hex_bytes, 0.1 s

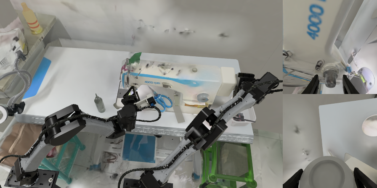R 453 794 605, 5 59 81, -7 81 -58, 83. L -36 835 588, 10 1 99, 36 93 -5, 41. Camera 931, 0 83 56, 100 0 0

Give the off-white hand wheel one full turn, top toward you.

7F880A7FE8887F17F14F27F48027988008008008CB
